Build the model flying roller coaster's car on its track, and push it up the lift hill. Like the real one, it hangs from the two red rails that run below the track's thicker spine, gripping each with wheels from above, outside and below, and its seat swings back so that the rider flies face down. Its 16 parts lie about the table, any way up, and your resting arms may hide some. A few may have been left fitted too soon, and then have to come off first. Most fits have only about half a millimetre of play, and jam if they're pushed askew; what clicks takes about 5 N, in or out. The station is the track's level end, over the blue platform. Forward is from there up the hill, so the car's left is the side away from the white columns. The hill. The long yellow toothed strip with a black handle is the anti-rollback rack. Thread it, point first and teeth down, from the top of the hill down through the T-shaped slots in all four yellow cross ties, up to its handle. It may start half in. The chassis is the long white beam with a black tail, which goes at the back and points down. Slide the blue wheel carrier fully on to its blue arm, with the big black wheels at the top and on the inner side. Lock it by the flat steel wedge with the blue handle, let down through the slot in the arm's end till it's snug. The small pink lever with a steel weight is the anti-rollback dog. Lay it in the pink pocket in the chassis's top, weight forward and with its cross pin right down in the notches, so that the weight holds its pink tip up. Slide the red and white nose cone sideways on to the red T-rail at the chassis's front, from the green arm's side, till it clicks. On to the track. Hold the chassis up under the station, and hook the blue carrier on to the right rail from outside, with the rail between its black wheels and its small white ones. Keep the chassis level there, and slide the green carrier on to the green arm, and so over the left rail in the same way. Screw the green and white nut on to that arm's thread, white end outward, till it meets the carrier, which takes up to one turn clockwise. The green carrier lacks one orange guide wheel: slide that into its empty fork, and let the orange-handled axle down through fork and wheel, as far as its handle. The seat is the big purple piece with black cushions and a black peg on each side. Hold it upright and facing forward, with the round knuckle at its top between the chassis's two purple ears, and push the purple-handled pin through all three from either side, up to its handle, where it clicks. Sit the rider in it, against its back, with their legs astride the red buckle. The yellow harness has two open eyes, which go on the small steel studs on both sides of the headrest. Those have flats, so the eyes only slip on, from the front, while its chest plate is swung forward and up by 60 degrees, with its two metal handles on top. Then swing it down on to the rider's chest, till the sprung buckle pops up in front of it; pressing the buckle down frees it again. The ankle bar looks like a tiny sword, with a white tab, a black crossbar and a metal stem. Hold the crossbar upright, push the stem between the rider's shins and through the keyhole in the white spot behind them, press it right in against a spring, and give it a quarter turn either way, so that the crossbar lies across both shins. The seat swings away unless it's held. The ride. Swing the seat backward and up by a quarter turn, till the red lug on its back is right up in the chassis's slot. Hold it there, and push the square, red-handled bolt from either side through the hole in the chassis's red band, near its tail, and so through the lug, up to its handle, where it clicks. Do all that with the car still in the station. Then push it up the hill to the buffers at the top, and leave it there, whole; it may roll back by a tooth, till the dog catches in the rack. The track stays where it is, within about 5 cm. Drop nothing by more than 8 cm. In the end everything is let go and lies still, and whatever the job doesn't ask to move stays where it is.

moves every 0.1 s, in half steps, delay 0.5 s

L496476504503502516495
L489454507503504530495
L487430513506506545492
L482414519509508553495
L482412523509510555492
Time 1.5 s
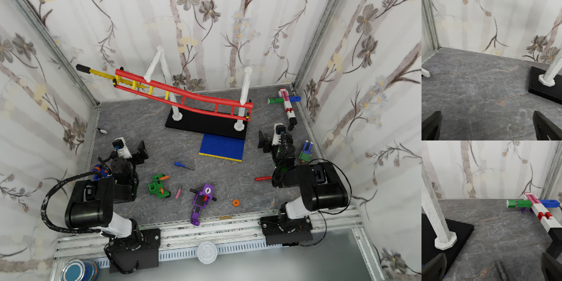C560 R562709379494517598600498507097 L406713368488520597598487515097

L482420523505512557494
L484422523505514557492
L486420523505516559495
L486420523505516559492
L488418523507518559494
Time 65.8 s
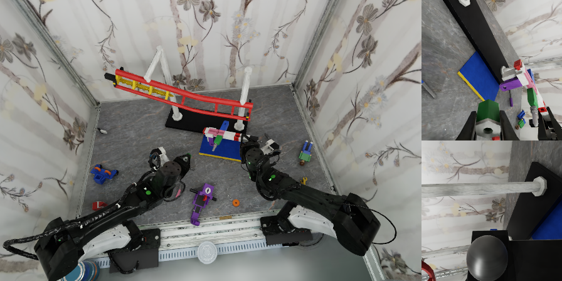C560 R528693361484525596507597476020 L468700343533550580558422524024

L455524514476532522490
L450528516474534522490
L454524516476532518490
L452522518476532518490
L450522520474534520490
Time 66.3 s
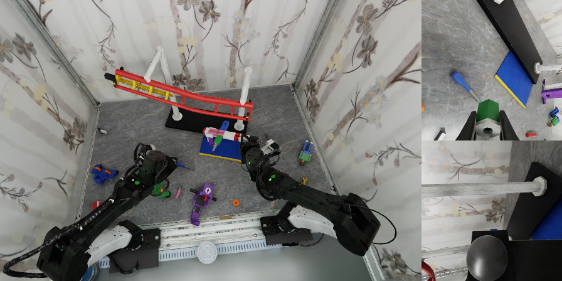C560 R528693361484525596507597476020 L453710345528569566572439533024

L456518520479530516490
L450522522474532518490
L446526519472532520490
L454518518477528516490
L450522518474528518490
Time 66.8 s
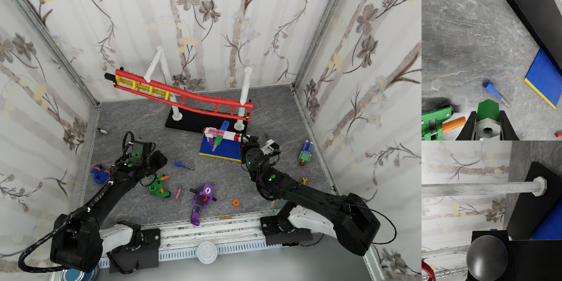C560 R528693361484525596507597476020 L441718349525583549583456533024

L442524515468530521490
L453518514475524516490
L447522513472524520490
L445522505470524521490
L453516510474518520490
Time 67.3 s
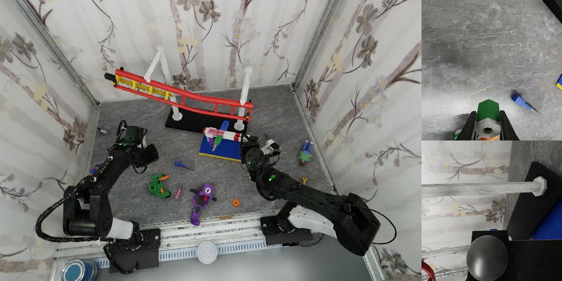C560 R528693361484525596507597476020 L430723354519593532592472527024

L451518508472518520490
L456516500472516520490
L455514504472516518490
L460512498477512514490
L471514489481508508490
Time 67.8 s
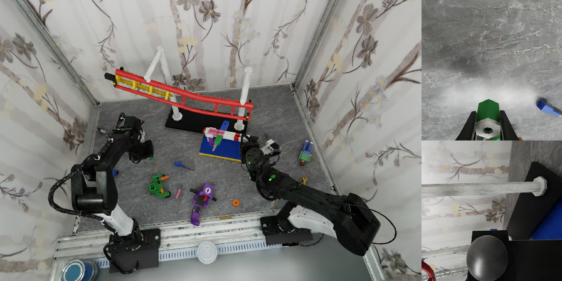C560 R528693361484525596507597476020 L423728359512598517597485518024

L481516486486504505490
L487520489490502501490
L489522491492500499490
L491526491492500499490
L491530489492498499490
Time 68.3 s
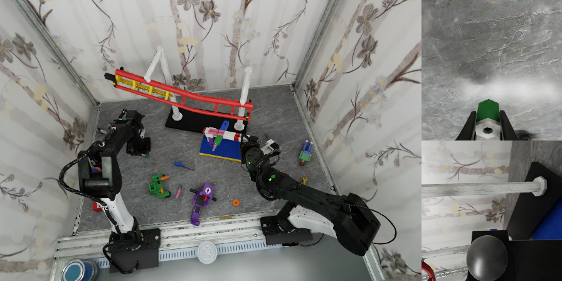C560 R528693361484525596507597476020 L416731363501600504599498510024

L491528489492498499490
L491524491492498499490
L491516493494498499490
L493514493494498497490
L493514491494498497490
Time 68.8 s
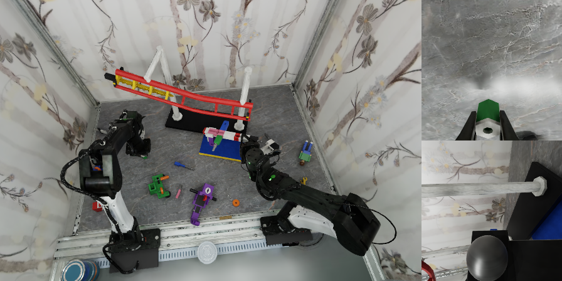C560 R528693361484525596507597476020 L415733362500600502600500509024

L493514489492498497490
L493514489492498497490
L493512489492498497490
L493512489492498497490
L493512489492498497490
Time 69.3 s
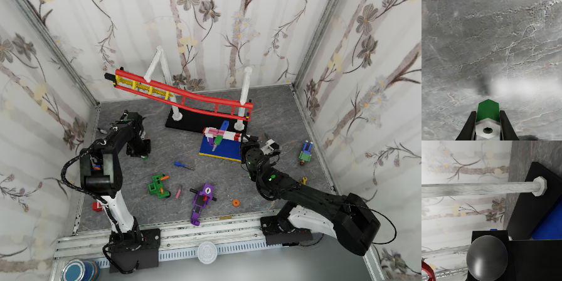C560 R528693361484525596507597476020 L415734362500600503600500509024

L493512489492498497490
L493512489492498497490
L493510491492500497490
L499506494
hold
L502496498
L502496498
L502496498
L502496498
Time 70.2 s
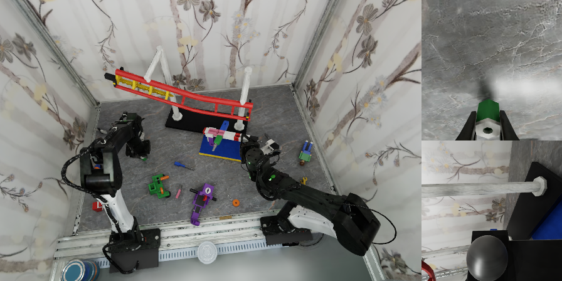C560 R528693361484525596507597476020 L414736361500600500600500510024

L502496498
L502496498
L502496500
L502496500
L502496502
L502496504
L502496504
L502496504
L502496504
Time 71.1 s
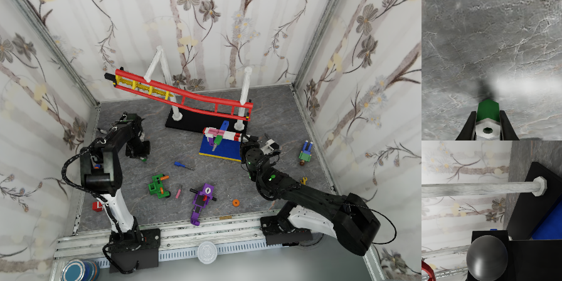C560 R528693361484525596507597476020 L414736361500600499600500509024

L502502504
L502508504
L502514504
L502520504
L502524502
L502528500
L502522500
L502516500
L500500500
hold
L500498500
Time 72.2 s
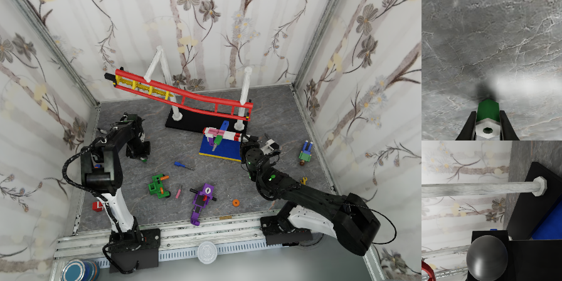C560 R528693361484525596507597476020 L414738360500600498600500509024

L500496500
L500494502
L500494502
L500494502502500500525
L500494502502500500525
L500494502502500500518
L500494502
L500494502
L500496502
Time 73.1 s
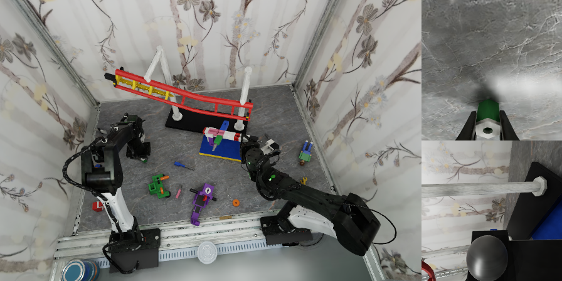C560 R528693361484525596507597476020 L414739360500600498600500509031

L500472502
L500448502
L494430501504496502500
L490420499508492505500
L473432486515482513509
L458448472518470522509
L445466465522460528512
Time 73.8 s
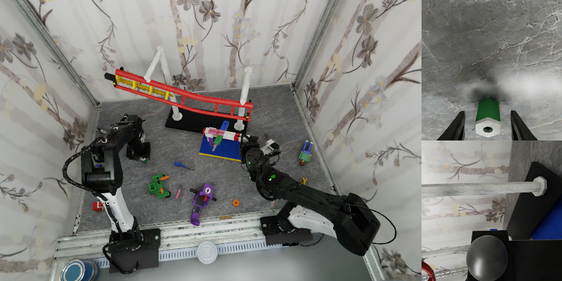C560 R528693361484525596507597476020 L414738360500600497600500509048

L439482467523456532507
L438488478527454533511
L437490486531454535507
L436490492533454535511
L436490494535452537508
